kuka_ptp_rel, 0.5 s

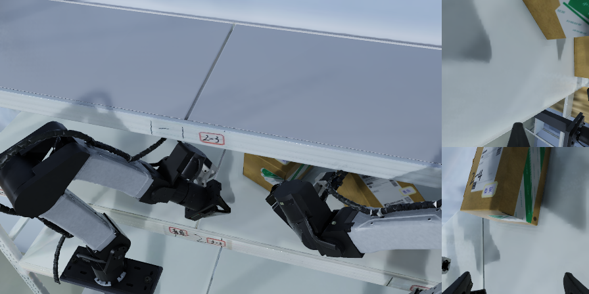R joints 66 80 32 5 35 78, 229 -40 107, 77 31 -56, -15 -75 -64, 86. L joints -33 72 18 6 22 -54, 207 101 53, 32 -66 -68, 8 -70 71, 0. Camera -338 -34 828, 68 19 -71, 26 -97 0

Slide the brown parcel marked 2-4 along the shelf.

R: PTP_REL {A1 -5.26, A2 10.57, A3 2.78, A4 11.90, A5 3.53, A6 -0.10}
R: GRIP(85.1)
L: PTP_REL {A1 6.24, A2 8.54, A3 0.19, A4 14.33, A5 1.48, A6 -4.53}
